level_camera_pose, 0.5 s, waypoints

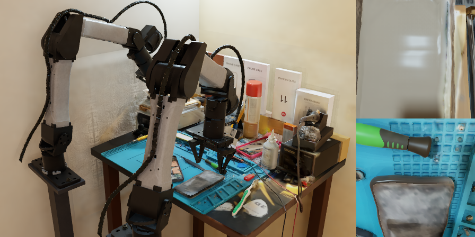R 89 534 968, -7 99 -7, 71 0 -70, 84. L -68 426 1358, 37 83 42, 69 5 -72, 92. Camera 592, 0 38 93, 100 0 0
R522634492493599493571500430084 L483606590537583542569505428092

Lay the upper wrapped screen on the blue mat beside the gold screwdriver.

R523617491505600507576501435084 L483612593537581545569508428093
